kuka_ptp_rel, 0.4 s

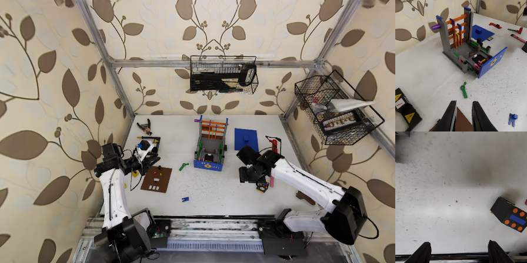R joints 40 76 59 -65 7 41, 198 -167 126, 18 -1 -98, -3 -100 0, 61. L joints 27 61 53 -60 62 65, 247 265 242, 57 -70 -43, -78 -63 0, 20. Camera -127 70 889, 63 1 -78, 1 -100 -1

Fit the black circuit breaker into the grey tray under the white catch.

R: PTP_REL {A1 -5.77, A2 -7.34, A3 -7.57, A4 0.47, A5 1.53, A6 5.66}
R: GRIP(62.5)
L: GRIP(20.3)
